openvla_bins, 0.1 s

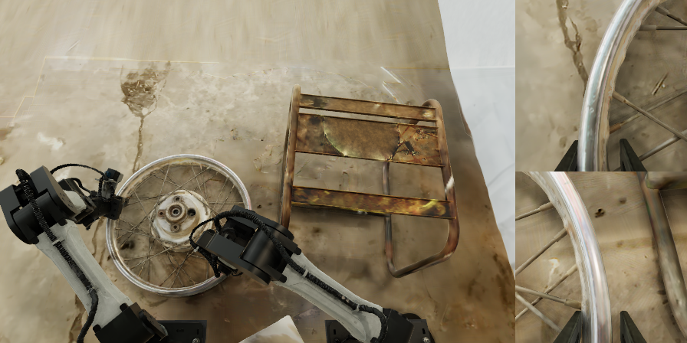R -31 207 1020, 21 -13 97, 95 26 -17, 33. L -446 91 1080, 21 -13 97, 94 30 -17, 34. Camera 1059, -1 -44 -90

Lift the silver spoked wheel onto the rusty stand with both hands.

128 128 129 128 128 128 88 128 128 129 128 128 128 90
